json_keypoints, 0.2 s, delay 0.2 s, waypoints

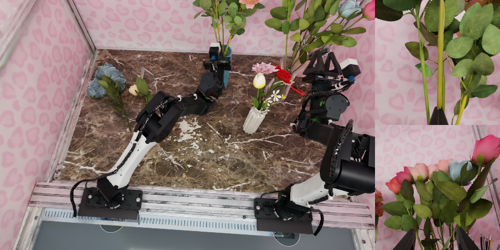R 427 -372 334, 89 -3 45, 10 -97 -24, 47. L 540 -51 252, 93 -6 37, -13 -97 18, 0. Camera -122 28 871, 46 3 -89, 6 -100 0
{"right": {"points": [320.3, -368.6, 279.5, 424.0, -339.6, 342.2, 430.3, -403.9, 326.0]}, "left": {"points": [429.0, -44.0, 207.4, 539.0, -60.6, 253.5, 541.6, -41.1, 249.9]}}

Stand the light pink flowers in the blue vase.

{"right": {"points": [320.8, -368.5, 277.7, 423.7, -339.9, 341.6, 430.2, -403.9, 325.6]}, "left": {"points": [430.9, -39.0, 196.2, 539.0, -60.0, 244.9, 542.5, -40.7, 241.4]}}
